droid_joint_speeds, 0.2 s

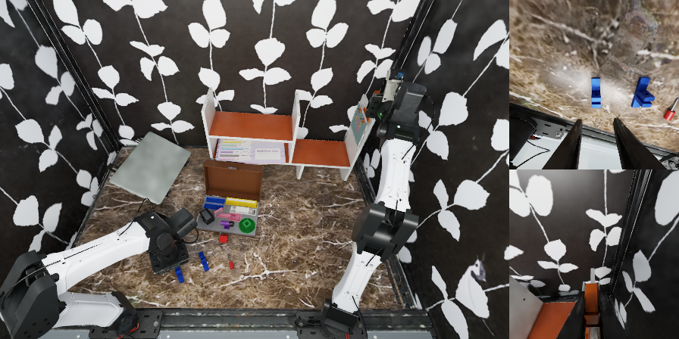R joints -20 116 129 -24 -16 -3, 571 -463 420, 98 -8 -19, -8 -100 0, 16. L joints -41 76 49 -65 0 -67, 149 175 73, -1 1 -100, 44 -90 -1, 44. Camera -131 -64 882, 65 -1 -76, 0 -100 2

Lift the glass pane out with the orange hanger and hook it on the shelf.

[0.00, -0.10, -0.36, 0.26, 0.00, 0.03, 1.00, 0.00, 0.00, 0.00, 0.00, 0.00, 0.00, 0.55]
